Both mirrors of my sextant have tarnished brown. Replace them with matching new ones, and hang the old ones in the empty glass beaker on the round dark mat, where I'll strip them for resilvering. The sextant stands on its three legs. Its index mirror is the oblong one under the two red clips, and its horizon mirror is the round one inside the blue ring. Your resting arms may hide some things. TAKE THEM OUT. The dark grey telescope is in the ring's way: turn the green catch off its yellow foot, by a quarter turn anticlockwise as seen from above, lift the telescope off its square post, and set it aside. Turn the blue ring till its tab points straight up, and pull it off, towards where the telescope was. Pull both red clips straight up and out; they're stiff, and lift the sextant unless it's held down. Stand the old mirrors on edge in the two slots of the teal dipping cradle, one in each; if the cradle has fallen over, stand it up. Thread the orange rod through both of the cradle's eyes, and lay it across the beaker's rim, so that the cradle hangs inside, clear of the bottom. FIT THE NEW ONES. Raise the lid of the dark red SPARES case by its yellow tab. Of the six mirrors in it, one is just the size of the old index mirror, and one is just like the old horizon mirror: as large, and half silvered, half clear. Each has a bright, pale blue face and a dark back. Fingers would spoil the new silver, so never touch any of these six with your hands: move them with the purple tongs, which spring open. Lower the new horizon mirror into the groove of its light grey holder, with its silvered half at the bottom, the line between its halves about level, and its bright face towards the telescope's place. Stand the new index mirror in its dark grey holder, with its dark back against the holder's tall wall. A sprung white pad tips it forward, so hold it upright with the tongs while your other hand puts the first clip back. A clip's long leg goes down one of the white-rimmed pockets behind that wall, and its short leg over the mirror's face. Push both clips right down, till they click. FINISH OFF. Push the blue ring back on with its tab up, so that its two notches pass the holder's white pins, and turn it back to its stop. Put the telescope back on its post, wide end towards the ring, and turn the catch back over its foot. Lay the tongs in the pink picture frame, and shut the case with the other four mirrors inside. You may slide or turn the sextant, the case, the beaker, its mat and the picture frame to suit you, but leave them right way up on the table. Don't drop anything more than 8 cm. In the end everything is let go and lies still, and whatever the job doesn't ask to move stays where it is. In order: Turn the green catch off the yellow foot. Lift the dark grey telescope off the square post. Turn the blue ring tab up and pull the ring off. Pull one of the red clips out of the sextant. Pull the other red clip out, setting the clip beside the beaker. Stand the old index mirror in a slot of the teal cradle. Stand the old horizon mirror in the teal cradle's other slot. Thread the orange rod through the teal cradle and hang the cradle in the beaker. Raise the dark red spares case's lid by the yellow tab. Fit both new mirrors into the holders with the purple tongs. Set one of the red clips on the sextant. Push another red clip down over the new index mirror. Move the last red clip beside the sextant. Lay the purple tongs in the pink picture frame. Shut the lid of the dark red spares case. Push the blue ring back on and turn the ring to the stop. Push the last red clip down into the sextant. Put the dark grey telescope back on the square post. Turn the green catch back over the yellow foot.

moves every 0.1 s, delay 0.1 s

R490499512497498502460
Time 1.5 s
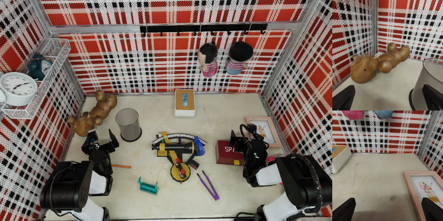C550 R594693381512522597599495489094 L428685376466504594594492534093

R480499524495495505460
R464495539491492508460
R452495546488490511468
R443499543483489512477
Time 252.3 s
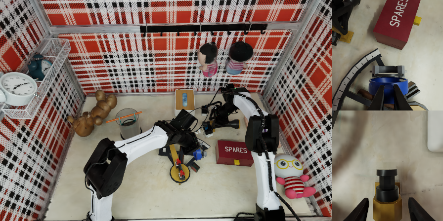C550 R562712406457590504504497600057 L539693357559579515524500403012

R500503499
R500502499
hold
hold
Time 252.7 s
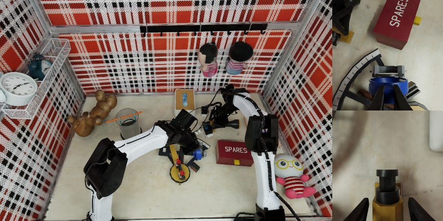C550 R562714406457590504504498600057 L539693357559579515524500403012

hold
L501499500
L501498501
L501498501
hold
L503500501
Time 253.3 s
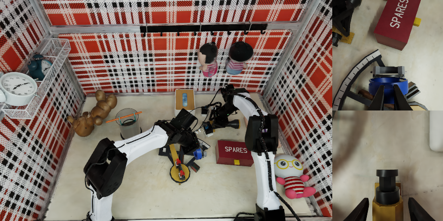C550 R562714406457590504504498600057 L540692357559579515524501403012

L506501501
L509501502
L511503502
L513503502
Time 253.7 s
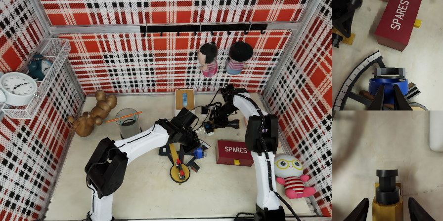C550 R562714406457590504504498600057 L540691358559580515524500403012

L515501502
L511501503
L506502502
L503502502
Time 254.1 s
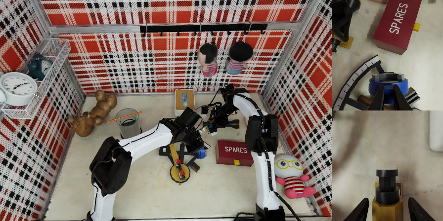C550 R562714406457590504504498600057 L544691358559579514524500403012

L502502502
L502502502
L502502502
L502502502
L502502501
L502501501
hold
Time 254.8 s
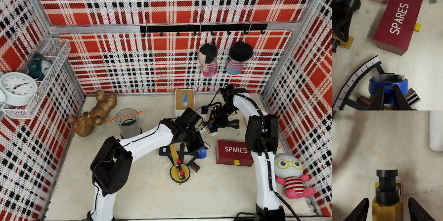C550 R562714406457590504504498600057 L544692358559579515524500403012

hold
hold
hold
R500500500500500499460 L500500501498500498490
R500500500500500499460 L499498502495500497490
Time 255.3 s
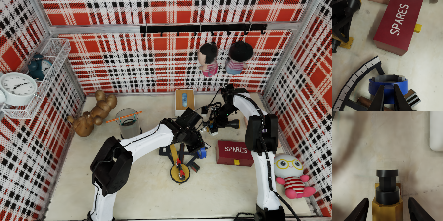C550 R562714406457590504504498600048 L544692358559579515525500403012

R501500500500500499461 L499499504489500495490
R501500501500500499465 L500499505483501494490
R501500501500500499465 L499500506477502492490
R501500501500500499465 L498500506475502492490
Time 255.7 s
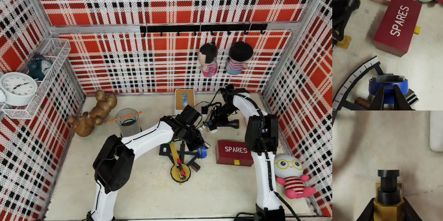C550 R562714406457590504504498600036 L545692360561579509525491404012

L496501504473502492490
L495502502472502492490
L494503500472502493490
L494503500472502493490
